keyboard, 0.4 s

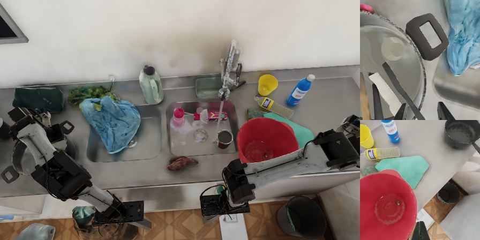R 471 639 274, 43 76 50, 76 0 -65, 0. L -546 808 392, -13 93 33, 92 -1 39, 36. Camera 988, -1 86 51, 100 2 0

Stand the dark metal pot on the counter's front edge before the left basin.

R> d1 f1 L> a4 f52 w13 x1
